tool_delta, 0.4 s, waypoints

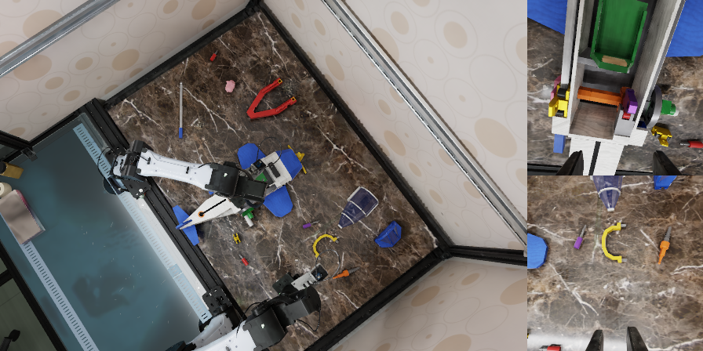R 110 1089 -129, 39 85 34, 65 1 -76, 17. L -81 1175 128, 4 100 -1, 69 -4 -72, 48. Camera 1346, 0 99 15, 100 0 0

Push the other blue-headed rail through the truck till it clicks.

R500500500500500500499 L549324477510498451499
